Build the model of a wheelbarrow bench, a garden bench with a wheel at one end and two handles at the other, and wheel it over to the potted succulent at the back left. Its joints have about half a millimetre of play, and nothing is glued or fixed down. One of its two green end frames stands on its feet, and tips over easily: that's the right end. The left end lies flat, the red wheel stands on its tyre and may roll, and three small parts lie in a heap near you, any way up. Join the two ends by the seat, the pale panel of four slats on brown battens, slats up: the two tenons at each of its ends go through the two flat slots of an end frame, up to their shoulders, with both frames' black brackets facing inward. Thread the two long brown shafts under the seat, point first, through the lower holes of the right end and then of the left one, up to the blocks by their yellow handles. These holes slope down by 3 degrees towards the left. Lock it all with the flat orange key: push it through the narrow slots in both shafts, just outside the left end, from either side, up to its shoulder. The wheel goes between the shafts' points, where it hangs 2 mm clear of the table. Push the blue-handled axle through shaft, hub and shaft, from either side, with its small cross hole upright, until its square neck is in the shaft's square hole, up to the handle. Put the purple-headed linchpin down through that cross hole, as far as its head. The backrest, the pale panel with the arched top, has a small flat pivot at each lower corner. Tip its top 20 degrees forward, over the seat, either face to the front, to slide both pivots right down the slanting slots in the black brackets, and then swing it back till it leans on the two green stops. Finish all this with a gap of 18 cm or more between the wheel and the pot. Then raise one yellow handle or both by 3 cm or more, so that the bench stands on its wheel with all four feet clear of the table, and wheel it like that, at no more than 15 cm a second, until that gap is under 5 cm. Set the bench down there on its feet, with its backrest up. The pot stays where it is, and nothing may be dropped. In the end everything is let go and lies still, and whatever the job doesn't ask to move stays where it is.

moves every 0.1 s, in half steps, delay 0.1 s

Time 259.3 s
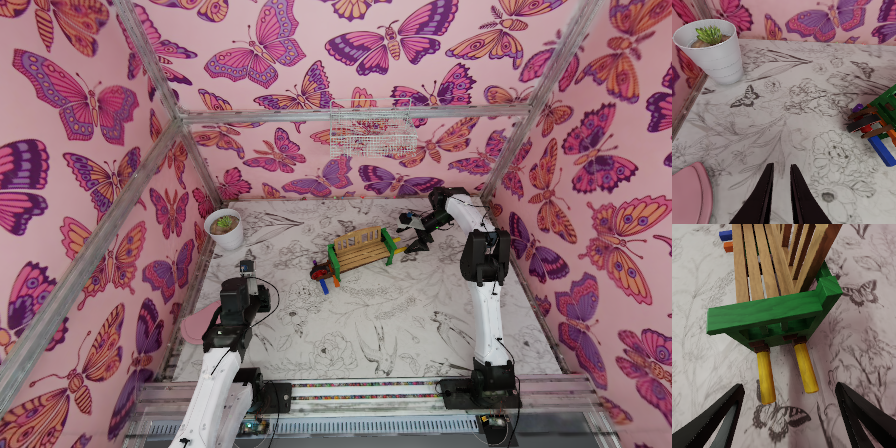C551 R554707396430571488483500599090 L439691348499558581600499501018

R478520493500486493500
R480518493500488493500
R484516491499488492500
R488514493500488490500
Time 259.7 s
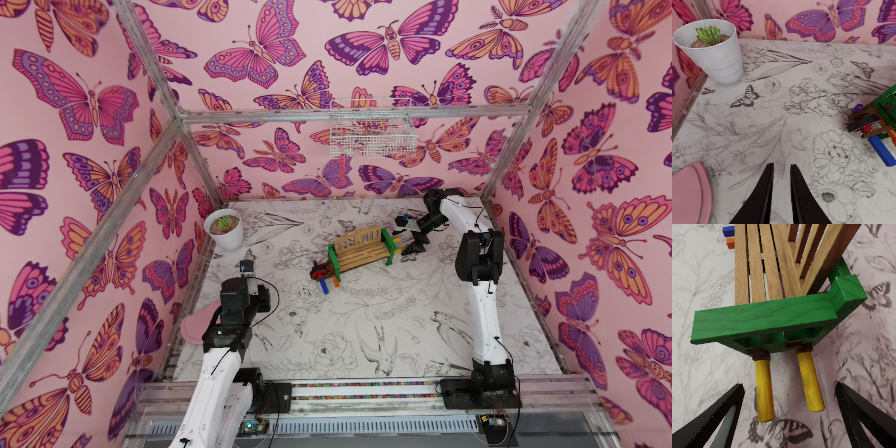C551 R551710395431571484478501598090 L439691348499558581600499501018

R488516496502488491500
R489516492500490490500
R490514493499492492500
R494510495500494493500
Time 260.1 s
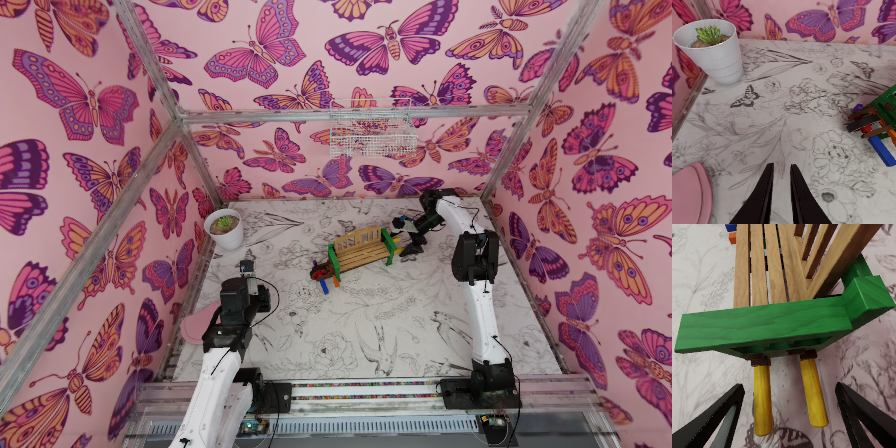C551 R549712394433572481475502597090 L439691348499558581600499501018

R497506498502494494500
R500506497502496494500
R500506497502496494500
R498506499502496494495
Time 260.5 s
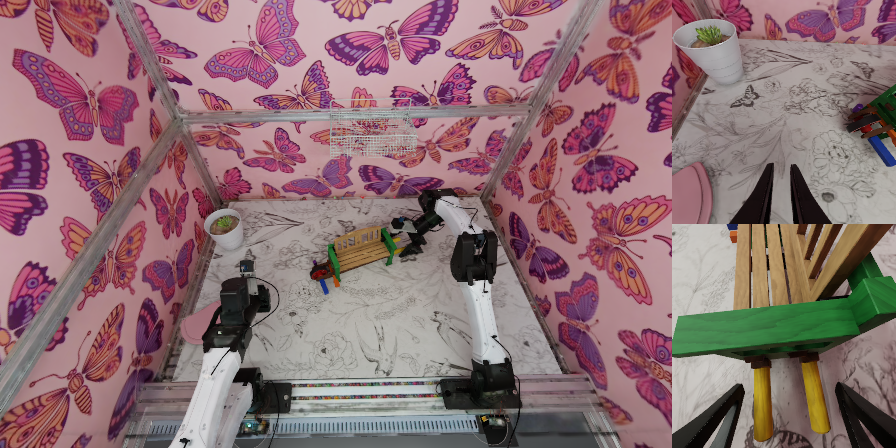C551 R549712394434572481474502597090 L439691348499558581600499501018

R497504498502496494495
R497502498501498496494
R498502499501498498494
R502500501500500500494
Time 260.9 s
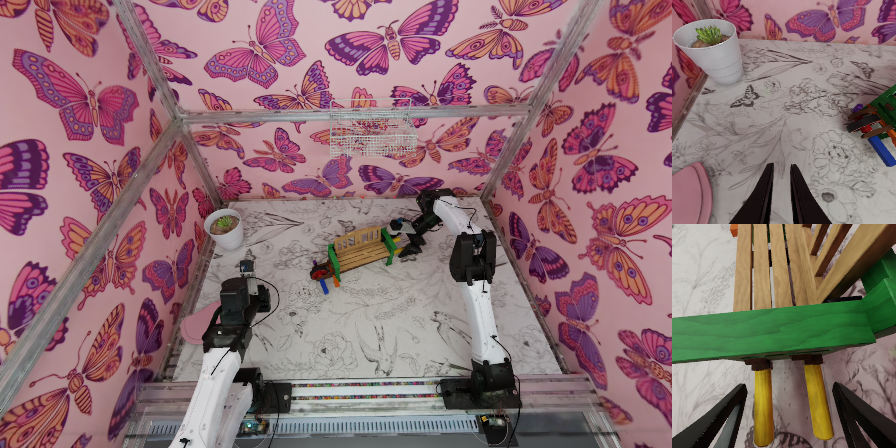C551 R549713394436574480472502596082 L439691348499558581600499501018

R503498502500500500494
R502498501500500500494
R502500501500500500494
R503502500499500502494
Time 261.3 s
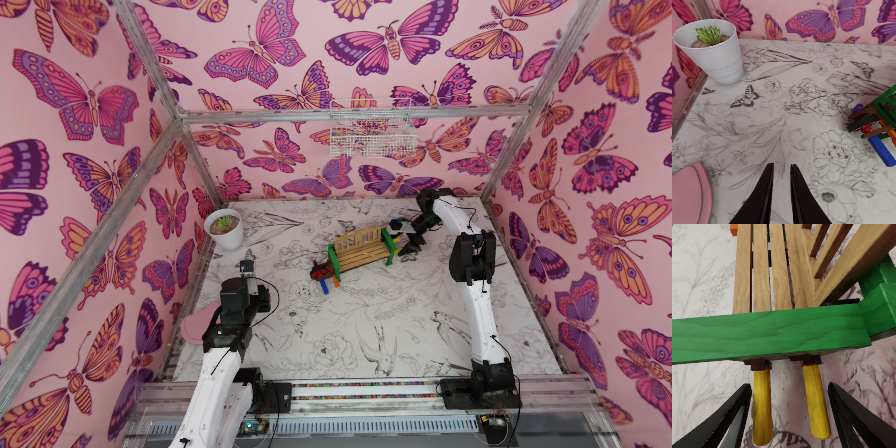C551 R549712394436574480472501596074 L439691348499558581600499501018

R503502500499502502494
R502502501499502502494
R500500500500502500494
R500500500500500500494
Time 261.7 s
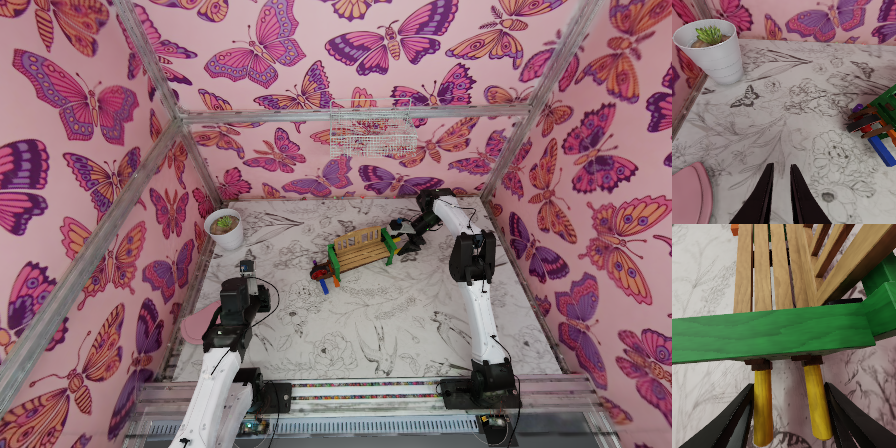C551 R549712394436574480472502596065 L439691348499558581600499501018

R500500500500500500494
R500498503500502500494
R500498503500502500494
R499498502500500500495
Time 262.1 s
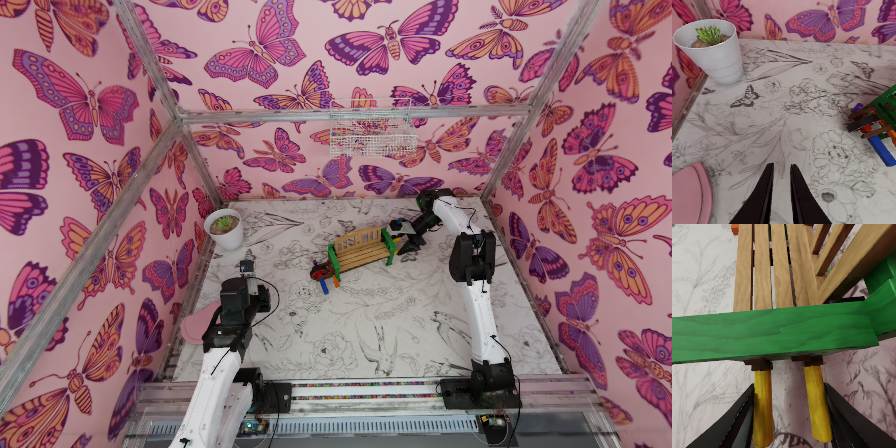C551 R549713394436574480472502596061 L439691348499558581600499501018

R499498502502500501495
R499498502502500501507
hold
hold
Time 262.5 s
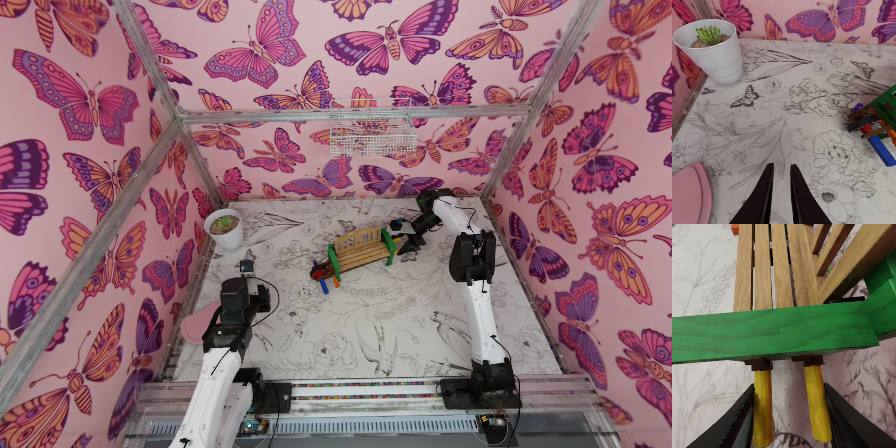C551 R549713394436574479472502596061 L439691348499558581600499501018

hold
hold
hold
hold
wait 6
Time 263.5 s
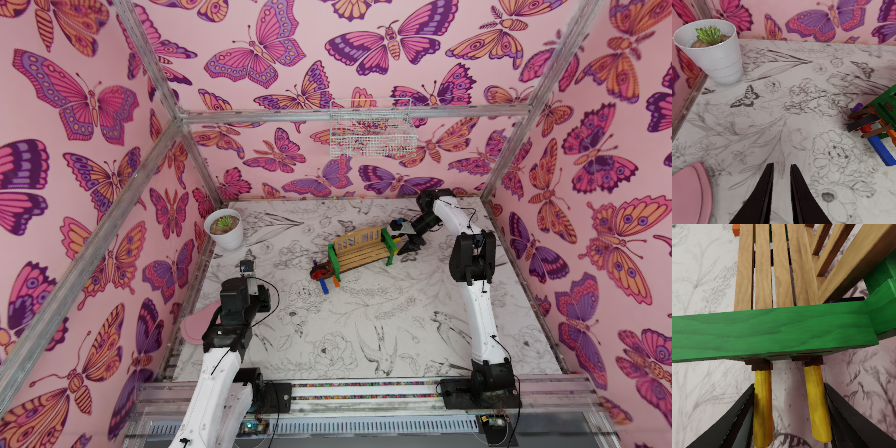C551 R549713394435574479472502596061 L439691348499558581600499501018

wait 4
R500496503500502497500
R500492503
R499482502502502491500
R497474500503502490500
R498462496505502484500
R499450492506504482500
R498440483507506480500
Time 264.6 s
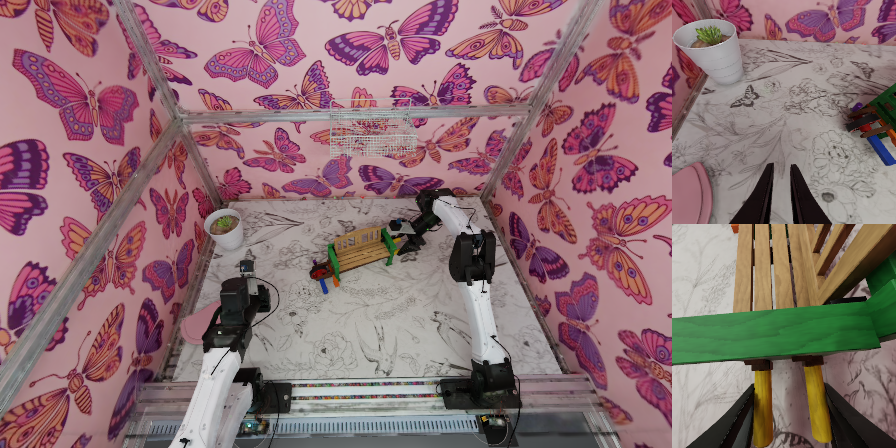C551 R549712393439576480472504596061 L439691348499558581600499501018

R498430479509510482500
R500430473510512483500
R500434470510514483500
R500438467511516486500
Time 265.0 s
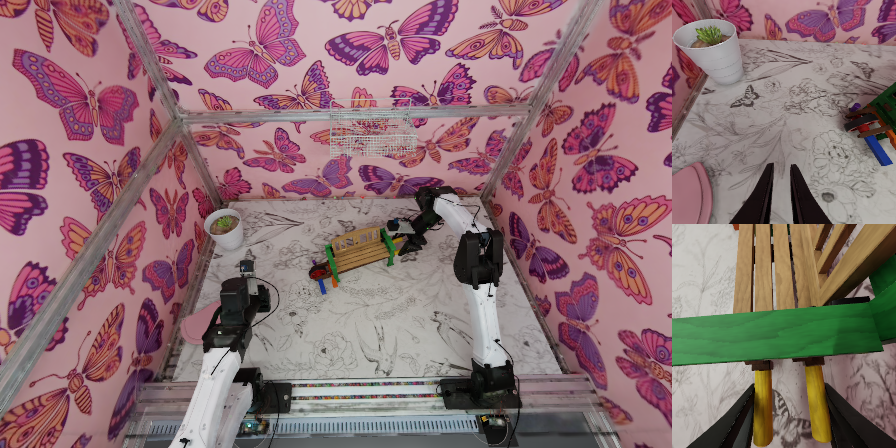C551 R549706389445582484478504597061 L439691348499558581600499501018

R498442466510516487500
R498448466510516490500
R498452466509518492500
R499458462508520493500
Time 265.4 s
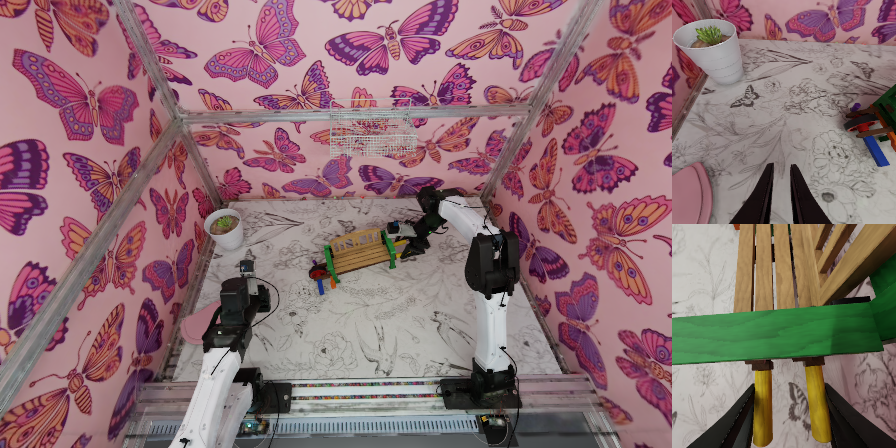C551 R550702382449586490487504599061 L439691348499558581600499501018

R497462460509520494500
R496466459508520496500
R494470461508520499500
R486474462508520499500
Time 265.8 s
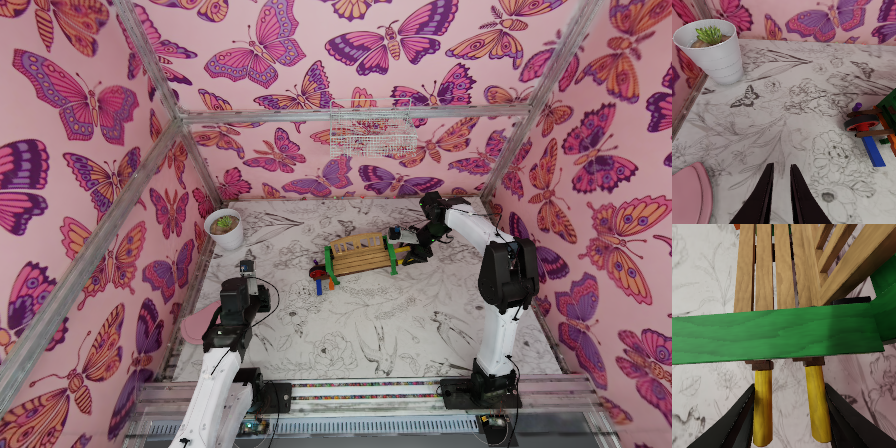C551 R551700374451587496499504600061 L439691348499558581600499501018

R480474463508520499500
R466474465508520499500
R457474468509520502500
R452476471509520502500
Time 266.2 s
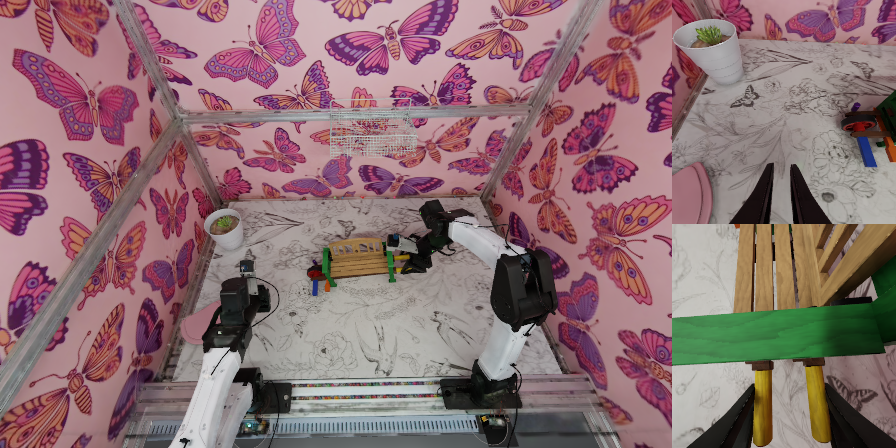C551 R547699366452588501509503600061 L439691348499558581600499501018

R449478472509520502500
R446476475507520500500
R446476475508522503500
R444476478508522503500
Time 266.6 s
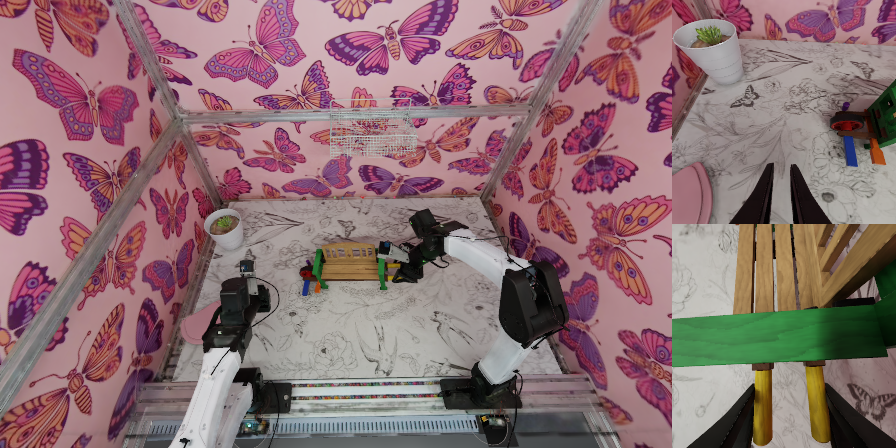C551 R540700359454588505518504598060 L439691348499558581600499501018

R444476481508522503500
R440474487508522503500
R438474489509520504500
R439476492510520503500
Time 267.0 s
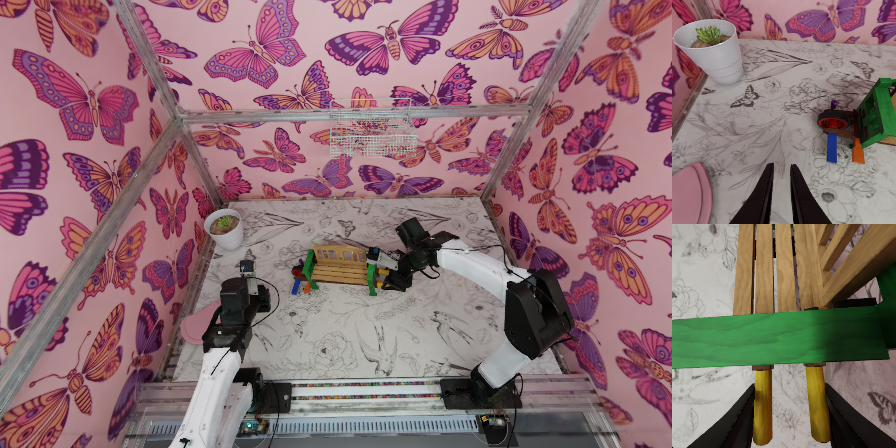C551 R532700354455589509527504596060 L439691348499558581600499501018

R439474494510520503500
R436474499510520503500
R435474504511520506500
R431474508511520506500
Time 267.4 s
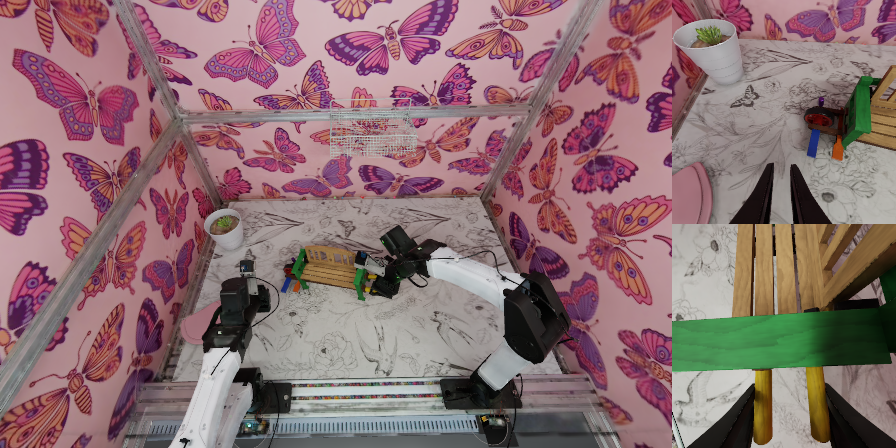C551 R523700349457589513535503594060 L439691348499558581600499501018

R429474514511520506500
R423474520511518506500
R421476526511518506500
R421476528512516507500
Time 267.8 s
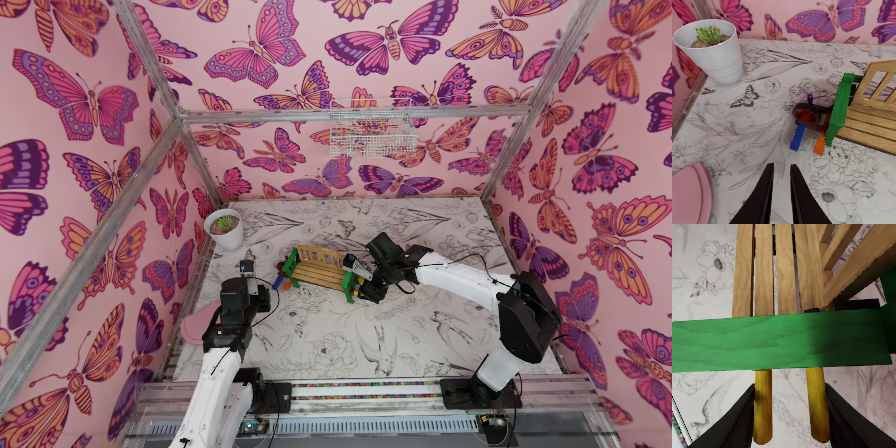C551 R514700347459590516542503591060 L439691348499558581600499501018

R423476530512516507500
R424476531512516507500
R422474531512516507500
R422474534511516506500
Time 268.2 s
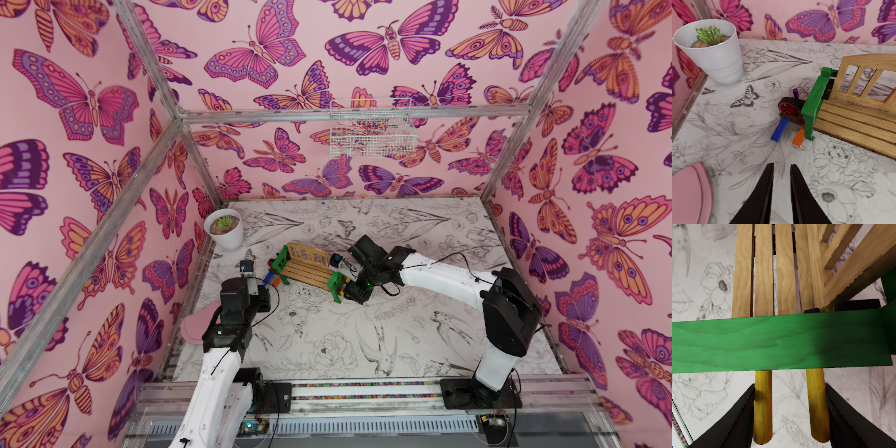C551 R504700347459590518546504589060 L439691348499558581600499501018

R422474537512514504500
R424474538512514504500
R427476538512514504500
R430476537512514504500
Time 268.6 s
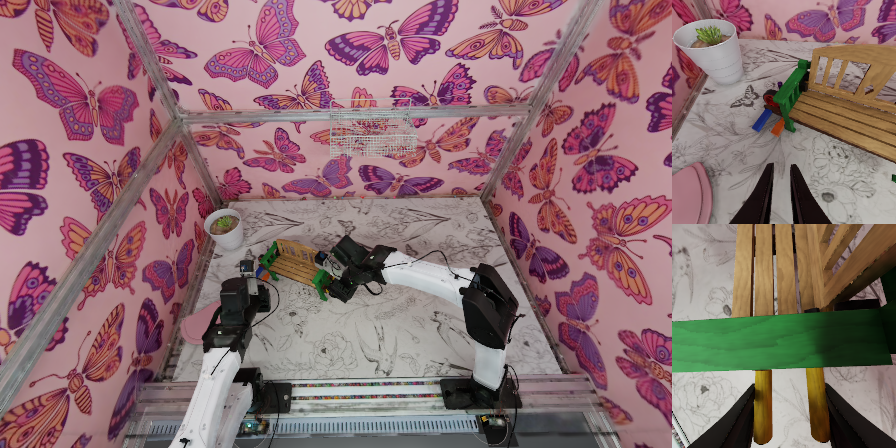C551 R493700349460589520550503586060 L439691348499558581600499501018

R428476539512514504500
R433476540512514504500
R438478539510514503500
R451478536510512503500
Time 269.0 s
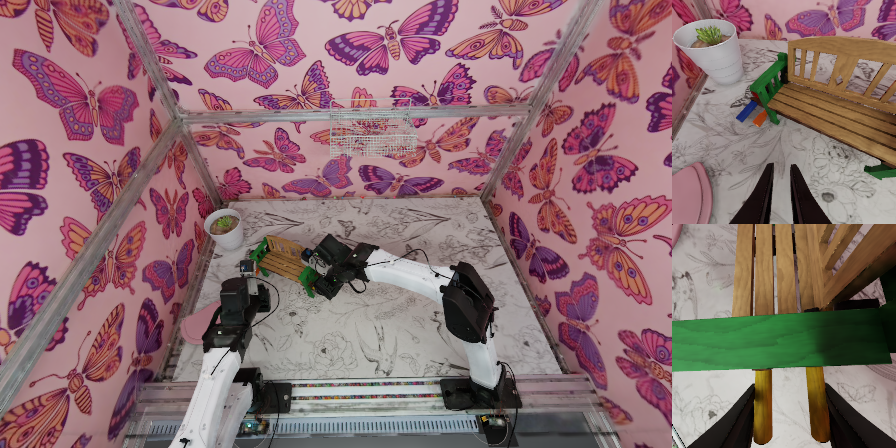C551 R484700352460589521553504585060 L439691348499558581600499501018

R459478534512512501500
R469478532512510501500
R472478531512510501500
R474480531512510501500
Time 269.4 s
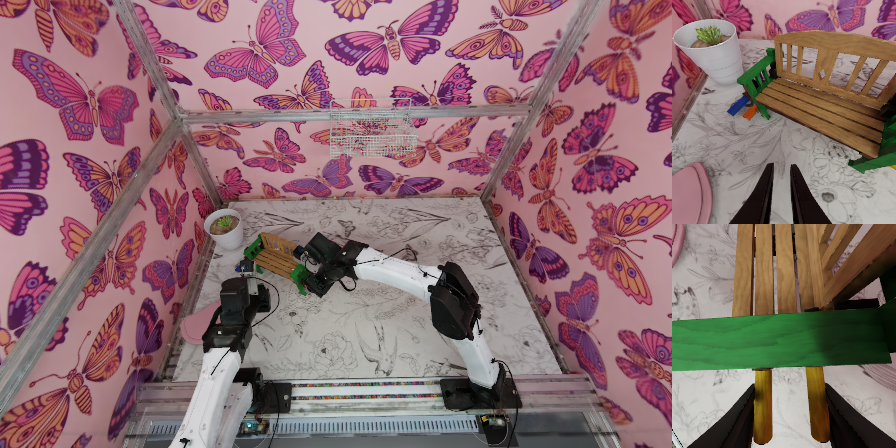C551 R479700353461589522555504584060 L439691348499558581600499501018

R474482531513508502500
R474482531513508502500
R474482531513508502500
R478480529513508502500
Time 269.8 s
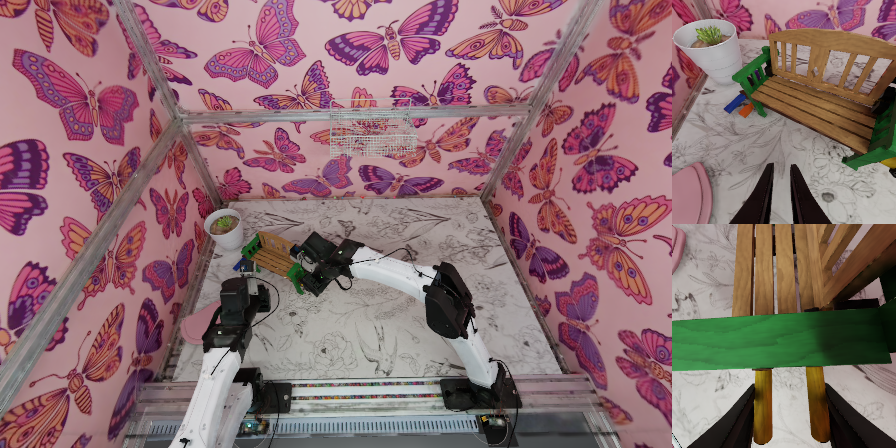C551 R476700354461589522555504583060 L439691348499558581600499501018

R484480528513508502500
R488480526512508501500
R489480524512508501500
R488480526512508501500
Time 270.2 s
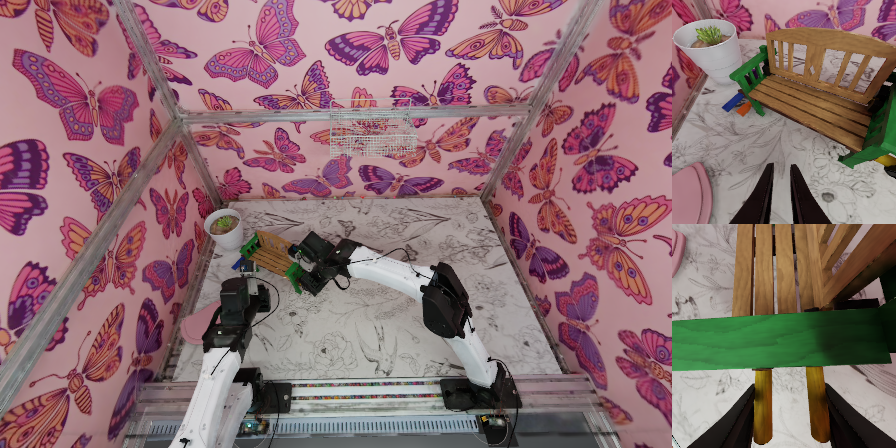C551 R476700355461589522556504583060 L439691348499558581600499501018

R491482526513508502500
R492484524513506502500
R494486521510504503500
R492486517508504503500
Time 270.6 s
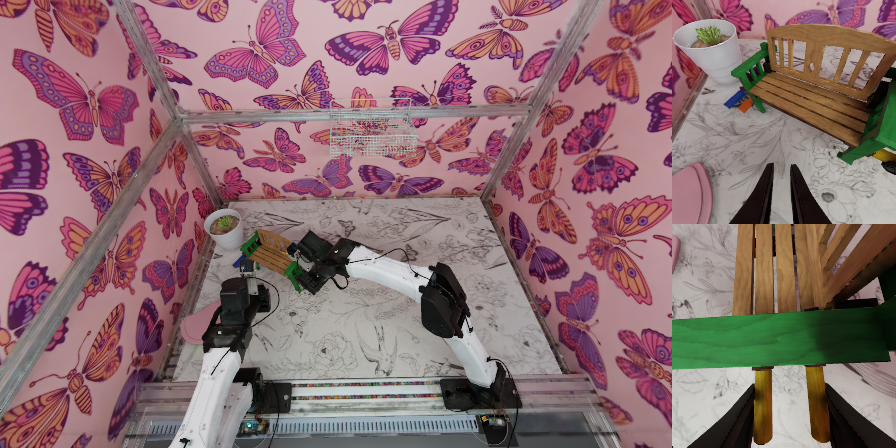C551 R476699356463589526558500582060 L439691348499558581600499501018

R492488511506502505500
R492492507
R493496502
R496496499
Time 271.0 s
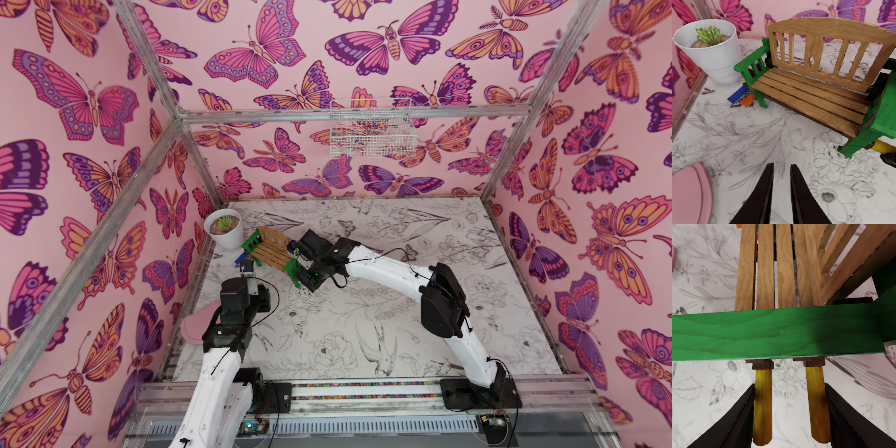C551 R475698358462588529559499581060 L439691348499558581600499501018

hold
hold
hold
R501500496
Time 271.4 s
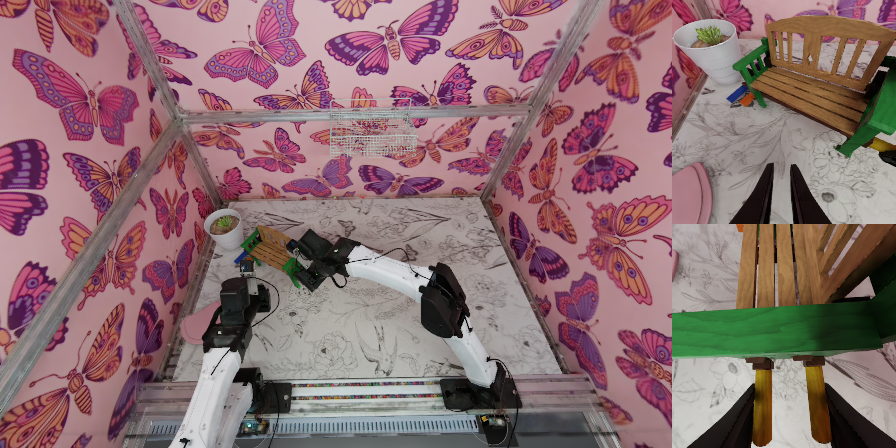C551 R474698358461587529559499581060 L439691348499558581600499501018

R501502496
R501502496
R502502497
R502502494
R504502495
R504500495
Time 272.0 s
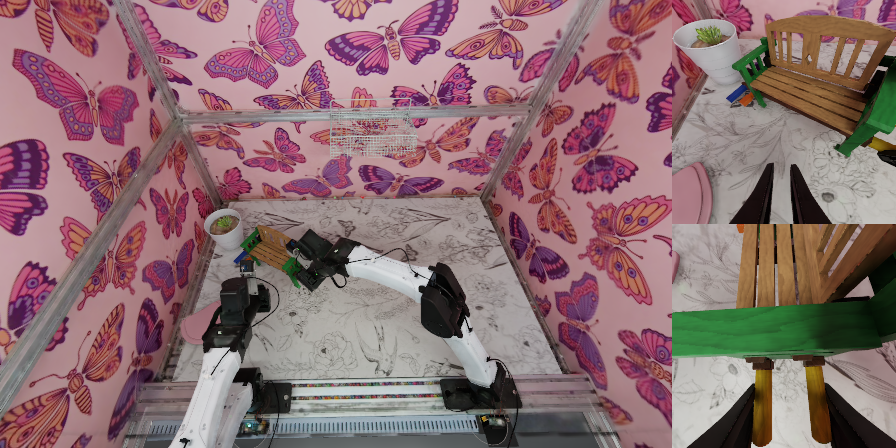C551 R474698358461587530559499581060 L439691348499558581600499501018

R504500495
R504500495
R505504496497500500500
R507508498498500503500
R508518499500500507500
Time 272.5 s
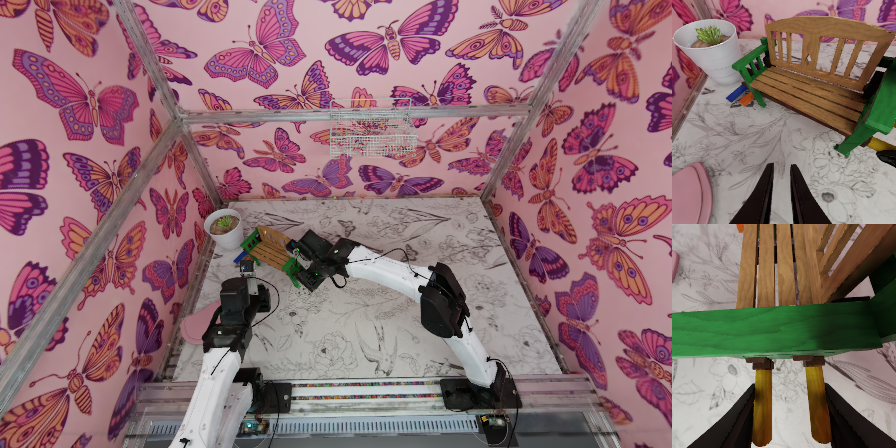C551 R474700358461587529559499581060 L439691348499558581600499501018

R509520502502502514500
R504516501506500522500
R496510505507500528500
R490502510510500530500
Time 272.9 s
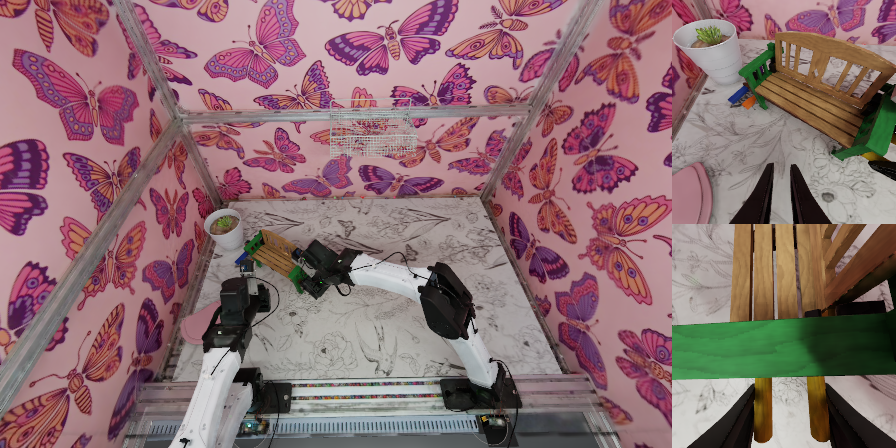C551 R477708356458586529559501581060 L439691348499558581600499501018

R487498510510500527500
R483486512510500523500
R483484512510500520500
R483482512511500518500
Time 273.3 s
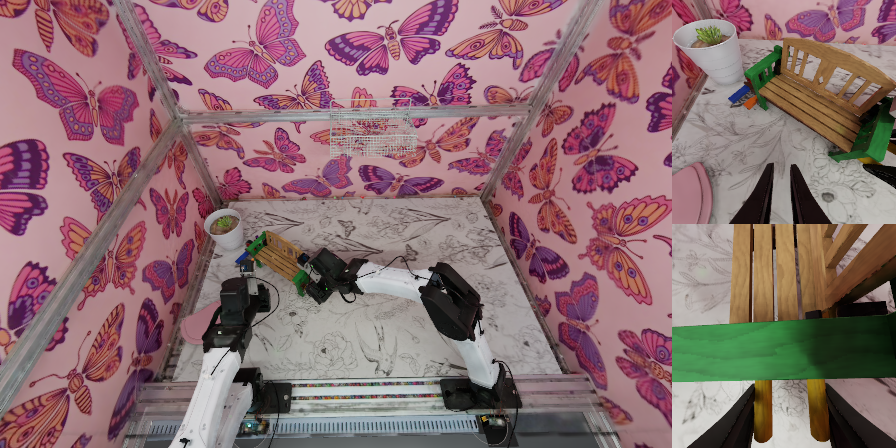C551 R478712356453583531559503581060 L439691348499558581600499501018

R483480512511500518500
R485484514510500517500
R486488512510500517500
R486492512510500517500
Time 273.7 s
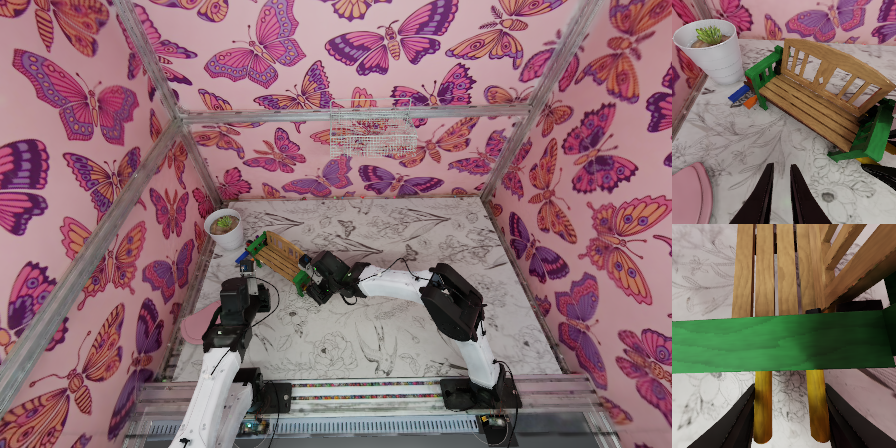C551 R478713356449579534559504581060 L439691348499558581600499501018

R487494510509500514500
R487496510506500512500
R490496510506500509500
R491496508504500508500
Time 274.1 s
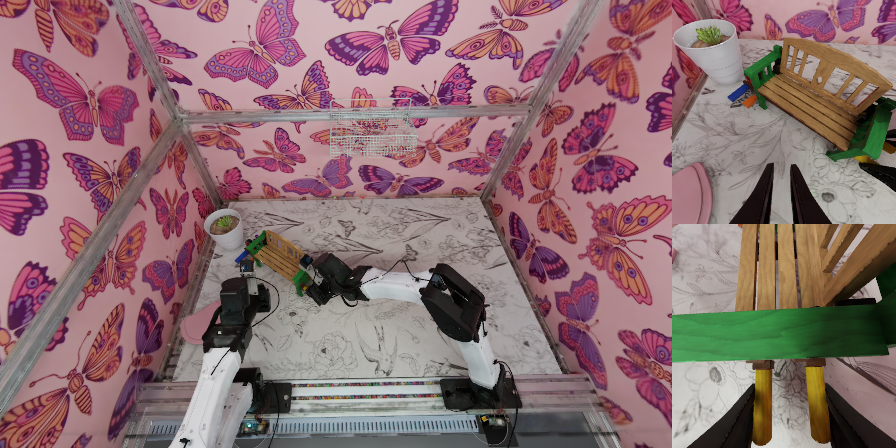C551 R477713356446576536559504581060 L439691348499558581600499501018

R492496507504500505500
R494496505
R495496506
R495496506
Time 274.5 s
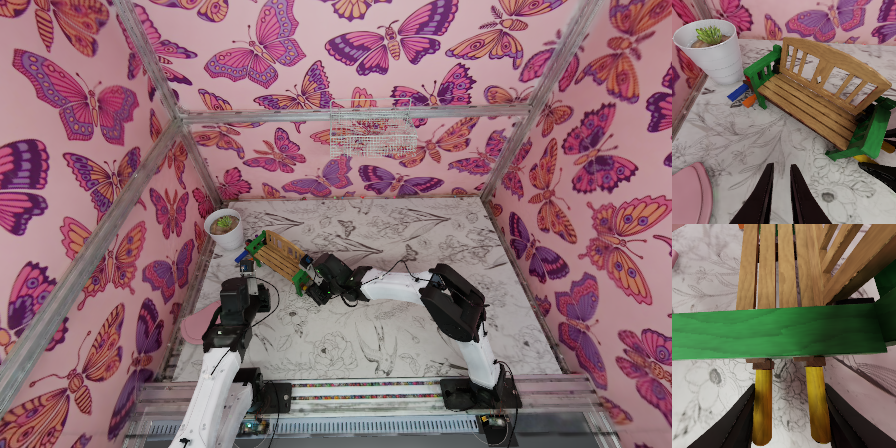C551 R477713356446576536559504581060 L439691348499558581600499501018

R494496505
R496496505
R496496505
R496496505
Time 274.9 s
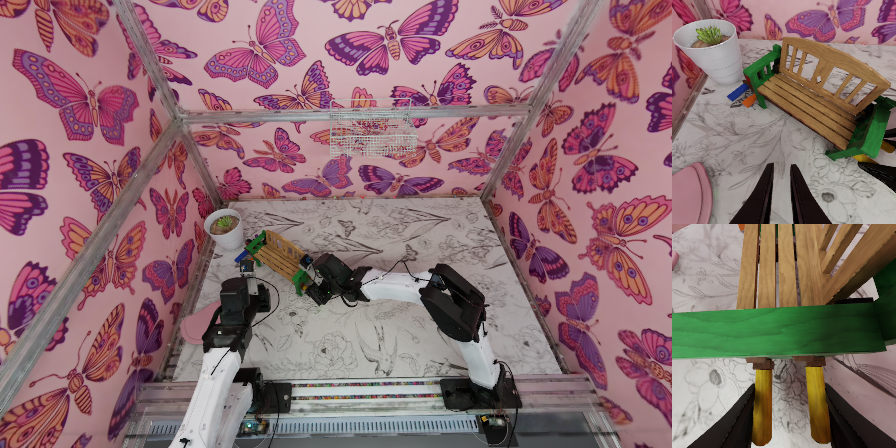C551 R476713357445575536559504581060 L439691348499558581600499501018

R496498505
R496498505
R498498503
hold
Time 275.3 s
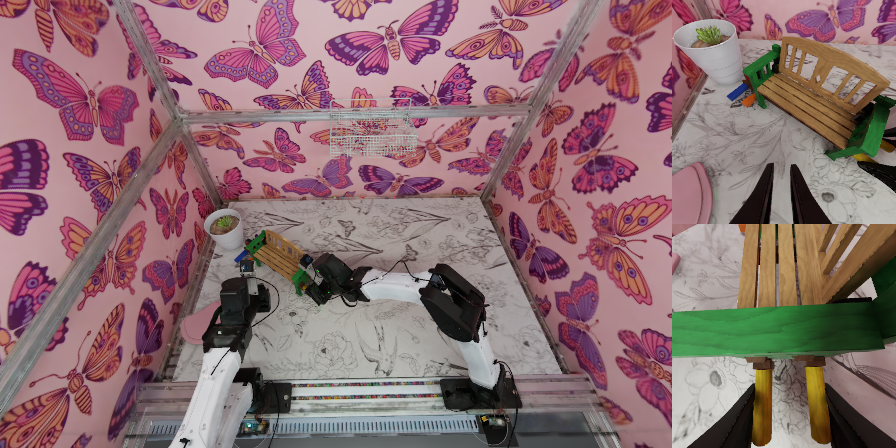C551 R476712357445575537559504581060 L439691348499558581600499501018

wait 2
R499502502
R500504500
R500506500
R500508500
R500508500
R500508500
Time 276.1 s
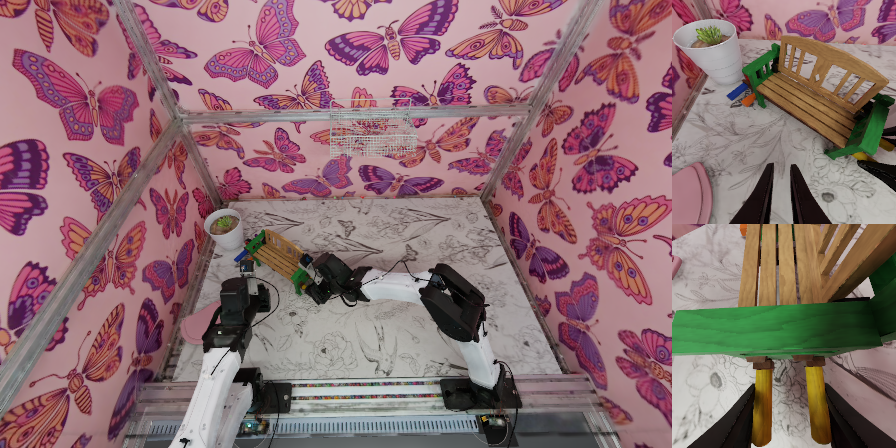C551 R476712357444574537559504581060 L439691348499558581600499501018

R501508498
R501508498
R501508498498498499525
R501510498498498499525
R504512495497498498515
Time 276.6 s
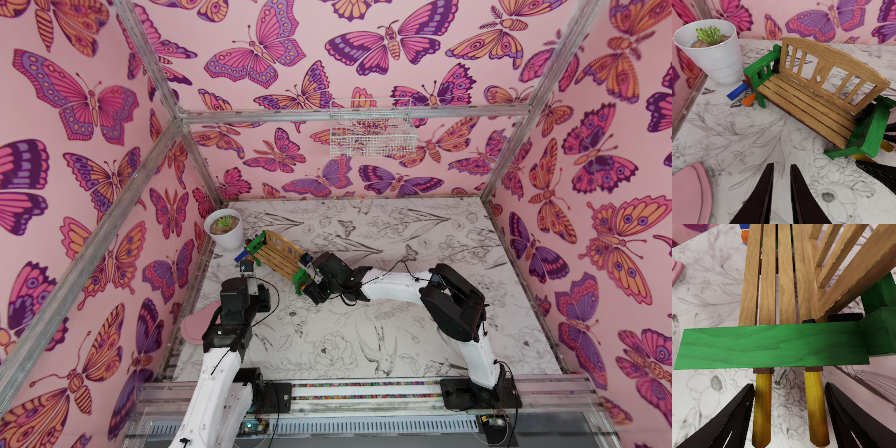C551 R475710359442572539559504580084 L439691348499558581600499501018

R507520488495498494500
R509522484493498492500
R508522486493498492500
R511522488493498492500
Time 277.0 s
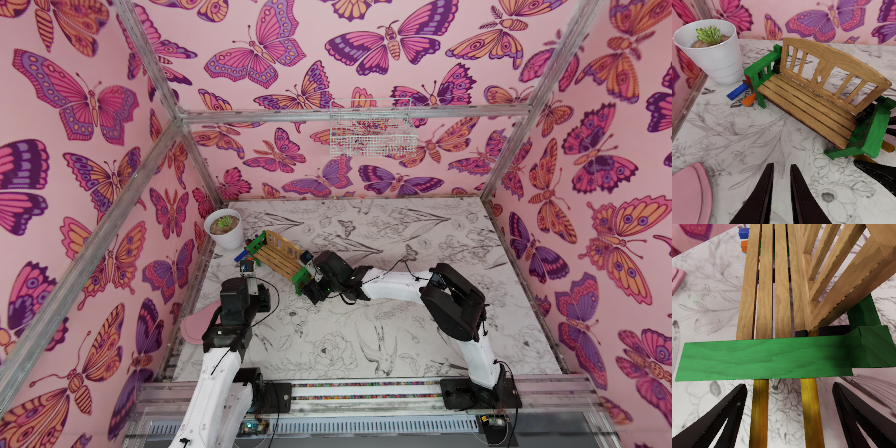C551 R475710359442571539560504580084 L439691348499558581600499501018

R510520490495500494500
R508514493496500495500
R506508495
R508498496
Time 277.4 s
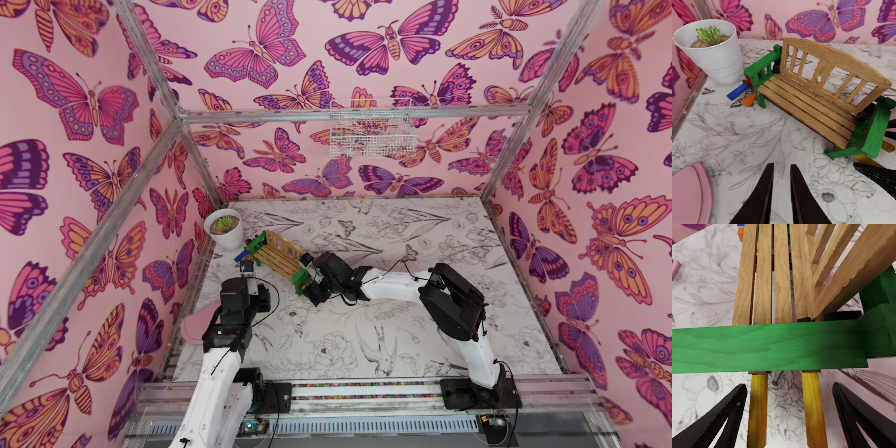C551 R476712358444574538559504580084 L439691348499558581600499501018

R510490493
R518466486
R526442482
R532408477
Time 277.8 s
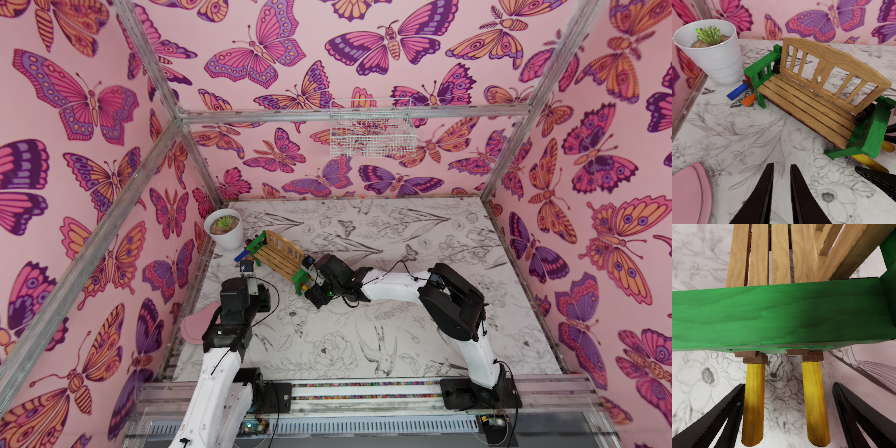C551 R480716356447578535560504580084 L439691348499558581600499501018

R534376475506500509500
R531370476507500510500
R532384474506500509500
R527418478504500505500
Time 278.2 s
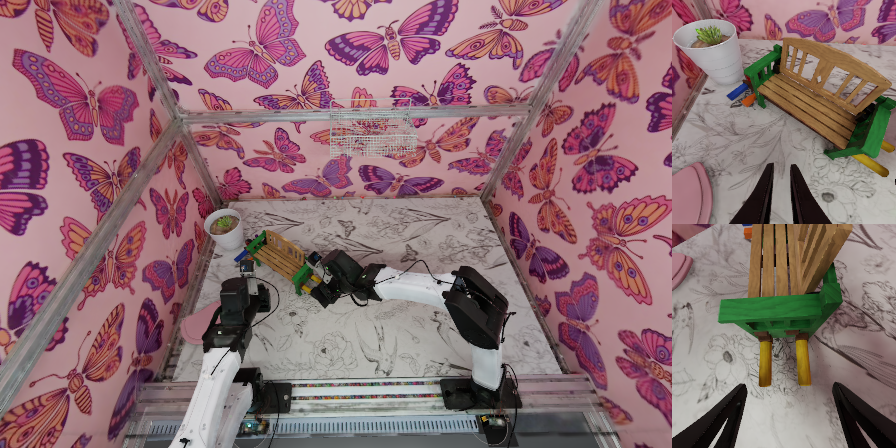C551 R484700353445575537560504580084 L439691348499558581600499501018

R523444480
R514462485
R508468489
R503466492504498505500
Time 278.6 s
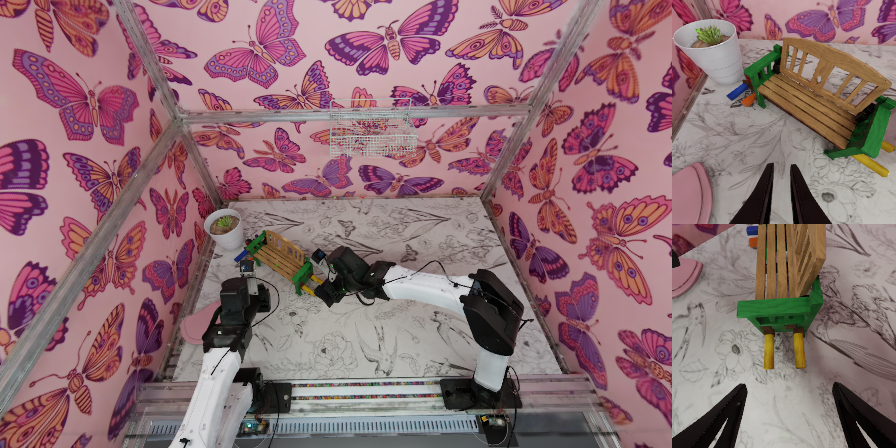C551 R487698351447577536560504580084 L439691348499558581600499501018

R499460494504498508500
R498458496506500509500
R497458498506500509500
R496462499507500508500
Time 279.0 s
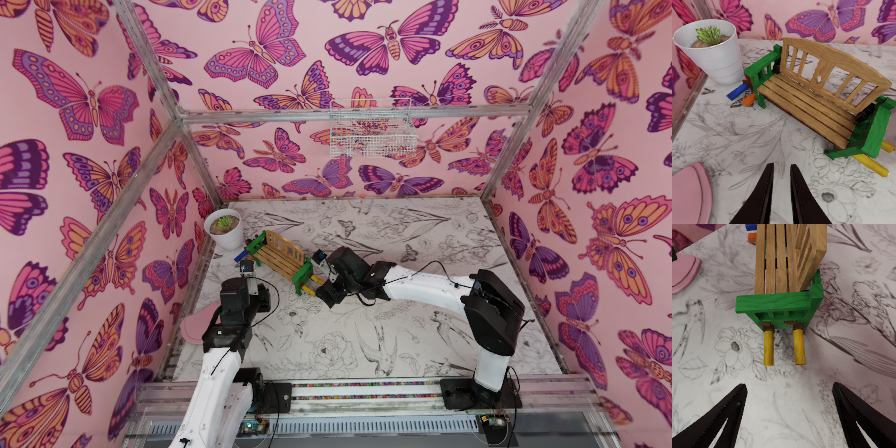C551 R488697350446576536560504580084 L439691348499558581600499501018

R494474498504500505500
R494490498
R496498499
hold
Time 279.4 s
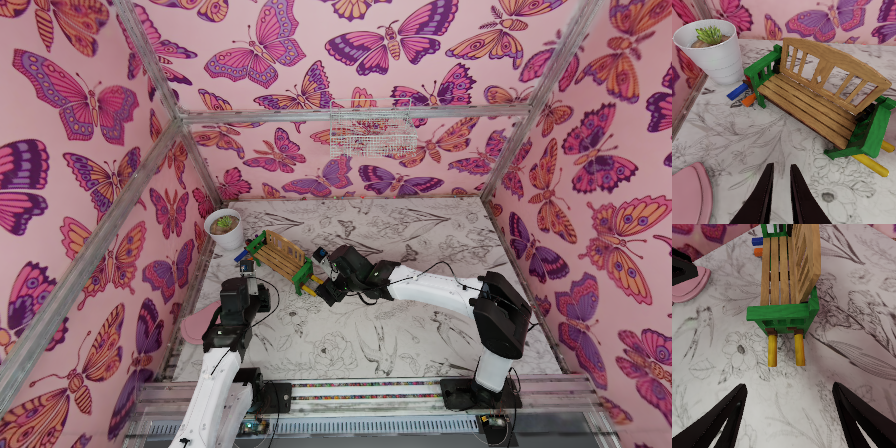C551 R487693350444574537559504581084 L439691348499558581600499501018

hold
hold
hold
hold
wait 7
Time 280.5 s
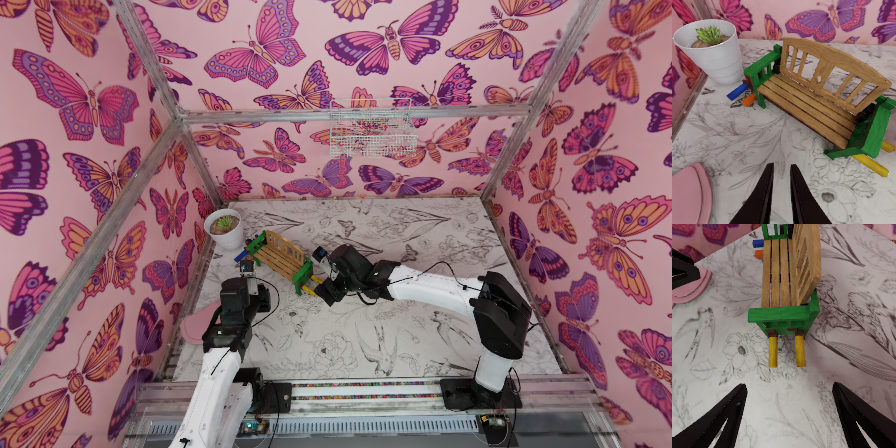C551 R487693350444574537559504581084 L439691348499558581600499501018

hold
hold
hold
hold
